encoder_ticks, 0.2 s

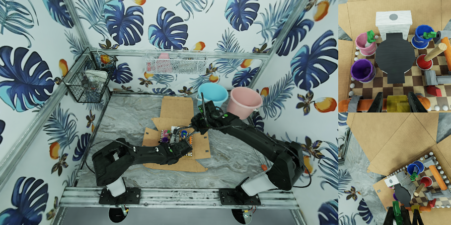R joints 35 87 72 -37 -2 79, 332 -67 195, 47 39 -80, -54 -59 -60, 10. L joints -56 94 50 -17 -35 -43, 256 35 85, 69 -7 -72, -13 -99 -3, 34. Camera -135 84 854, 64 -2 -76, 0 -100 3
2445,3043,2865,1631,2026,2947,10,1415,3118,2617,1859,1647,1562,34

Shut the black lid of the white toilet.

2507,3086,2912,1609,2148,2914,3,1447,2998,2634,1773,1686,1569,33
